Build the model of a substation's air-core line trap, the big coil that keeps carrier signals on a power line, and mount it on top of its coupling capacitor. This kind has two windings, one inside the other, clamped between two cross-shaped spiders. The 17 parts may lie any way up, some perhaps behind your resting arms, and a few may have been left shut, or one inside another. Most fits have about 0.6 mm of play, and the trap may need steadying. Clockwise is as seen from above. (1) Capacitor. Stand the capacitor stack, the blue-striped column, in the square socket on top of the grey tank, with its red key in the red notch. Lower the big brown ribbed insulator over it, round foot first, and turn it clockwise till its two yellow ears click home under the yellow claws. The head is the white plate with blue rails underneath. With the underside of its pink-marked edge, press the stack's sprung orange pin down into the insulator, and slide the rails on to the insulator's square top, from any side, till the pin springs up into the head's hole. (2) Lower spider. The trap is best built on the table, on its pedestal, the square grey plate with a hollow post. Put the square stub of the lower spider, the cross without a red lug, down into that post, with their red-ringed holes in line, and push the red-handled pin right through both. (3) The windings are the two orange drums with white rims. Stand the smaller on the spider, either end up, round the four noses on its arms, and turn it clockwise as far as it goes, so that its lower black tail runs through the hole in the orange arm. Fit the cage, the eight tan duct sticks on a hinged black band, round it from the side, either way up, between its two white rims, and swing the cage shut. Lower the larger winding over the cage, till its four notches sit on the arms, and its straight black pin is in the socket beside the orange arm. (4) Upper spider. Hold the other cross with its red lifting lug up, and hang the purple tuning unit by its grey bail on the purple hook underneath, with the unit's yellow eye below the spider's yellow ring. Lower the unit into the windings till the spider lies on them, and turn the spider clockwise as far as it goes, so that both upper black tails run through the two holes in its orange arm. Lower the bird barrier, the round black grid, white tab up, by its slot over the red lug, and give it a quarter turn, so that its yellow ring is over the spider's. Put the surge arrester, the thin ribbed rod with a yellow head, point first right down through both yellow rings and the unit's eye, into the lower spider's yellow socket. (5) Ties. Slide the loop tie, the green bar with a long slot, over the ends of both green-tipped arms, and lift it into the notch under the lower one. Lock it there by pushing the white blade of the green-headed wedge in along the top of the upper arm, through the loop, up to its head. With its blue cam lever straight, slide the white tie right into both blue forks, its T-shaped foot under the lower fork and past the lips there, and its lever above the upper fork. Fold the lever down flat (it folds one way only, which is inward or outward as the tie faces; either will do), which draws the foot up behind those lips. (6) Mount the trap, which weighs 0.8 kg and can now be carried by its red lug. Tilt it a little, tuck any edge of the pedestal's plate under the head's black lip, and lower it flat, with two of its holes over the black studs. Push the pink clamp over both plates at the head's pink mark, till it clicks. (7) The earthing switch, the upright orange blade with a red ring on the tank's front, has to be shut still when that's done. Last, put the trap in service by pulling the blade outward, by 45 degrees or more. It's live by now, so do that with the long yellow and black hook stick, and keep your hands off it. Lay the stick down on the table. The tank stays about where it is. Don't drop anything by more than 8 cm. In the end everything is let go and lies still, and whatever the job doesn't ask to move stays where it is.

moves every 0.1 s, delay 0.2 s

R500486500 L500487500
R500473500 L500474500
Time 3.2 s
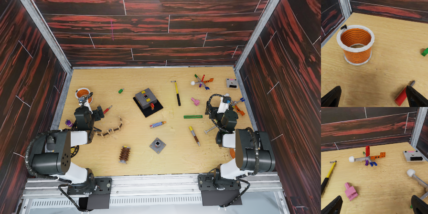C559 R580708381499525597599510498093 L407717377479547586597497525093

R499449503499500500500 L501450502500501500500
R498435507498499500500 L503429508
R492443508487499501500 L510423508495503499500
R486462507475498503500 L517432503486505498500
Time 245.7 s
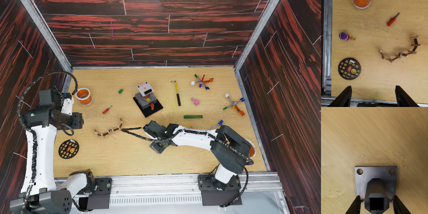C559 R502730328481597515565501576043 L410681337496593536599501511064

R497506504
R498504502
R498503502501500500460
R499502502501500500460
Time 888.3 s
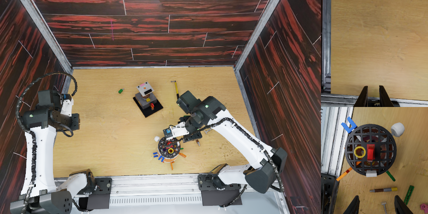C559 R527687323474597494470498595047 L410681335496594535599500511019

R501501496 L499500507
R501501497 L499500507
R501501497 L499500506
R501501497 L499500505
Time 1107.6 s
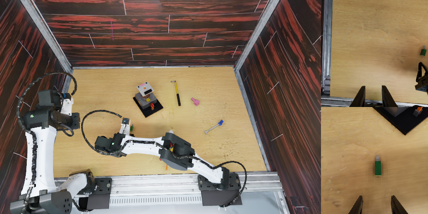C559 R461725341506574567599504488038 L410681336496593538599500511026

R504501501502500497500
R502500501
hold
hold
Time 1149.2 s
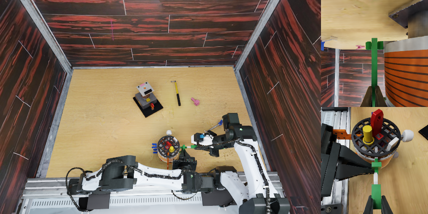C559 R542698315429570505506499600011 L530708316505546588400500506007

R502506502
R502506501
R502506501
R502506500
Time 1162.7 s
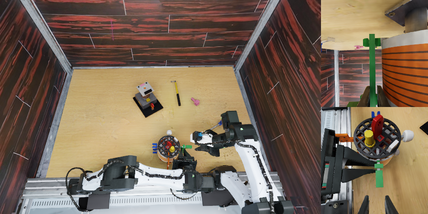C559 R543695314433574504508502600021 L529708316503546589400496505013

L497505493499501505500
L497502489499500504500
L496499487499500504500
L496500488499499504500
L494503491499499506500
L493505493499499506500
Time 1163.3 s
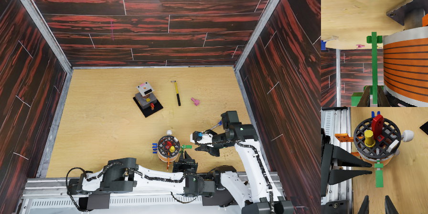C559 R543695314433574504508502600021 L530706312504546589400497506013

L493505494499499506500
L493505493499499506500
L495505493499499506500
L495507496499499506500
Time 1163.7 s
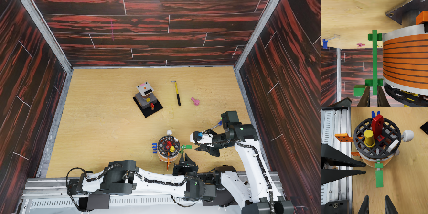C559 R543695314433574504508502600021 L530704309504546589400498506013

L494509499499499506500
L494510501499499506500
L495510501499500506500
L495510501499500506500
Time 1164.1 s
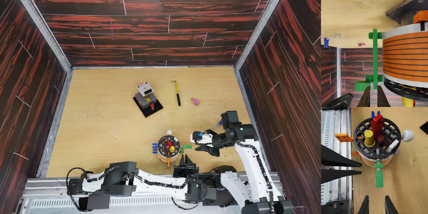C559 R543695314433574504508502600021 L530703308504546589400498506013

L495510501499500506500
L495510501499500506500
L495510501499500506500
L495510501499500506500
L495509501499500506500
L495509501499500506500
L495507500499500505500
L496505500499500504500
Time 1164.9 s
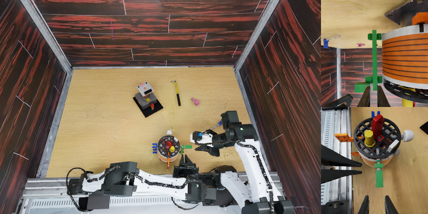C559 R543695314433574504508502600021 L530704308504546589400497506013

L496505501499500503500
L497505500499500503500
L497505500499500503500
L497505500499500503500
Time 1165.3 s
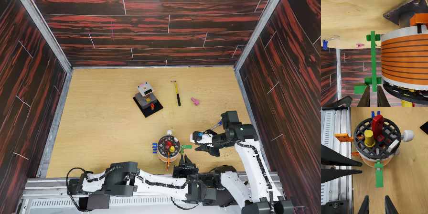C559 R543695314433574504508502600021 L529705308503546589400495506013

L497505500499500503500
L497505500499500503500
L497505500499500503500
L497505501499500503500
L497504500499500503500
L498504500
L498504500
L499503500
L499502500
L499502500
R500500500500500500479 L499502500
R500501501500500500479 L499502500
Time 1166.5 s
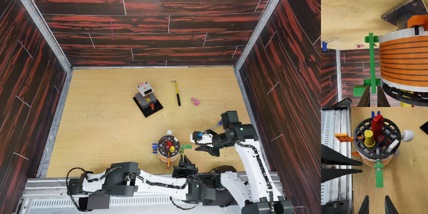C559 R543695314433574504508502600021 L529705308502546589400494506013

R501506502500500500494 L499502500
R502510504
R502511504
R501513502
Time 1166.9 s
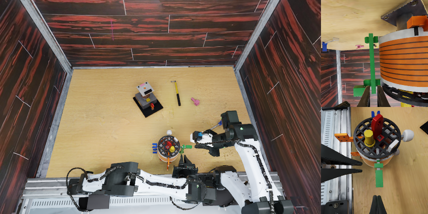C559 R543695314433574503508503600000 L529705308502546589400494506013

R499513501
R499513501501499501500
R498511501
R497511501
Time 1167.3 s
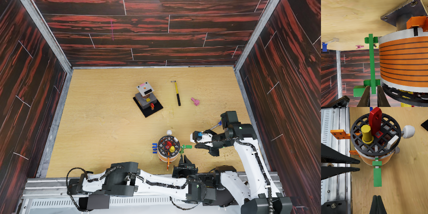C559 R543698315433574503508503600000 L529705308502547588400493506013

R496511502
R496509501
R497507501
R498505500
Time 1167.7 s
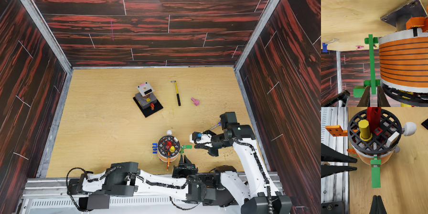C559 R543700315433574504508502600000 L529706308502547588400493506013

R498505499
R498505498
R498505498
R498505498
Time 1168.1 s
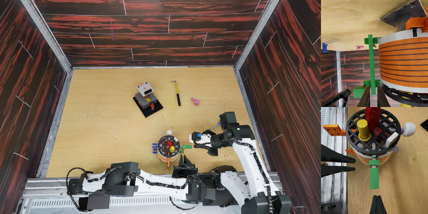C559 R543700316433574504507501600000 L529706308502547588400493506013

R498505498
R498503498
R498501499
hold
hold
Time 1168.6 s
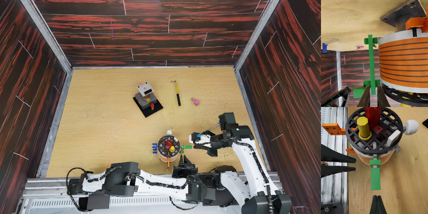C559 R543702315433574504508502600000 L529706308502547588400493506013

hold
hold
R498500500
R497499500
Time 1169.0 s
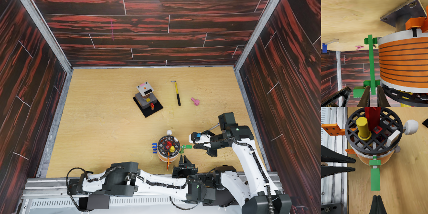C559 R542702315433574504508503600000 L529706308502547588400493506013

R496499501
R496499501
R496499501
R496499502
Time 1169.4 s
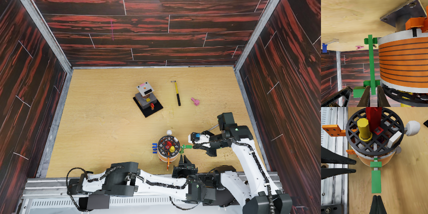C559 R541702315433574503507503600000 L529706308502547588400493506013

R496499502
R496499502
R497499502
R497499502
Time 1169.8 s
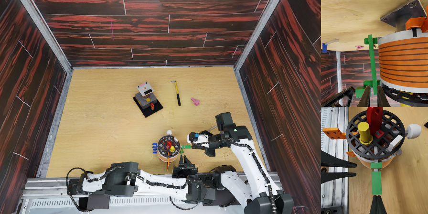C559 R540702315432574502507503600000 L529706308502547588400493506013

R498500502
R499500502
R500500502
R501500503
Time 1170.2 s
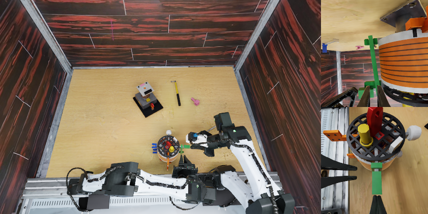C559 R539702315432573502507504600000 L529706308502547588400493506013

R501500502
R501500502
R501500502
R501500502
R501500502
R501500502
R501500502
hold
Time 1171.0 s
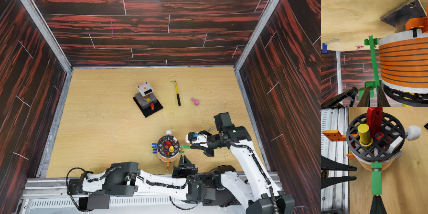C559 R539702315432573503508504600000 L529706308502547588400493506013

hold
hold
R504497501
R508494500500500501500
R513488500499500498500
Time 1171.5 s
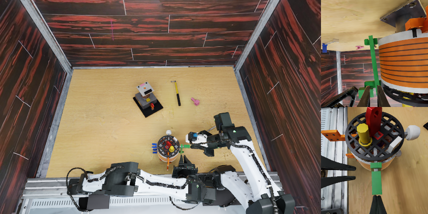C559 R539702315432574503508503600000 L529706308502547588400493506013

R515482500499500496500
R512477500497501491540
R511479499495503487540
R509482498492508484540
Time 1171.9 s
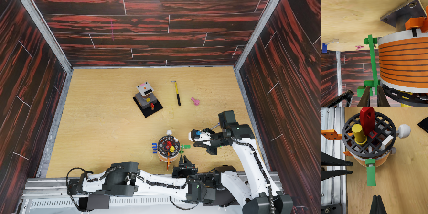C559 R542698318434575506511501599007 L529706308502547588400493506013

R508485498489512483519
R507485499488518483511
R506485501489522483500
R504484502490526485500
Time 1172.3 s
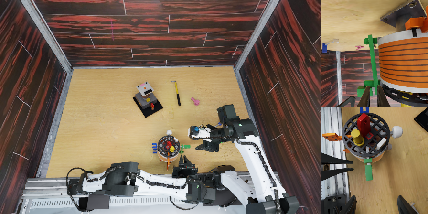C559 R543691318444583507515502599056 L529706308502547588400493506013

R503483502491529486500
R503483502492532488500
R502483502493534489500
R501484501494535491500
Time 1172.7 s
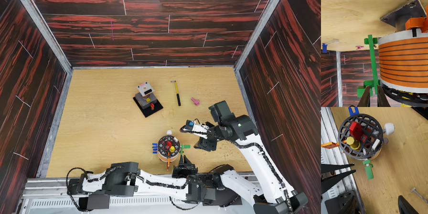C559 R542686318457590509533506594057 L529706308502547588400493506013

R500484501495535493500
R500485501496536495500
R500485502496536496500
R499486501497536498500
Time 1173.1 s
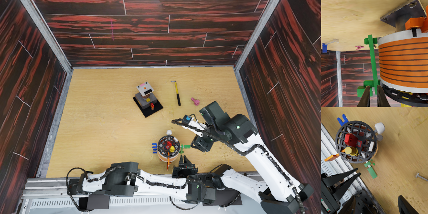C559 R539681316466593514557508582057 L529706308502547588400493506013

R498486501498535499500
R497488501499535500500
R497488502500535500500
R496491503500535500500
